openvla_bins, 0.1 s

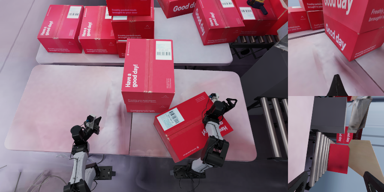R 571 54 1118, 87 -32 36, 17 -50 -85, 94. L -284 144 1096, 46 -64 61, 88 43 -21, 0. Camera 1248, 1 -42 -91

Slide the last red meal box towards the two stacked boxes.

126 129 127 128 128 129 254 128 128 128 128 128 128 0
